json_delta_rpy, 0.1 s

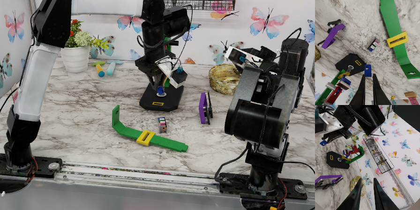R 245 -233 248, 71 70 6, 31 -40 86, 25. L 257 -19 144, 18 -5 -98, -73 66 -17, 13. Camera -722 -154 617, 87 12 -48, 14 -99 0

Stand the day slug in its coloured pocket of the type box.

{"right": {"rotation": {"roll": 0.0, "pitch": 0.0, "yaw": -0.2}}, "left": {"position": {"x": -0.3, "y": -2.0, "z": -5.9}, "rotation": {"roll": 1.7, "pitch": -1.3, "yaw": -3.2}, "grip": 0.00}}
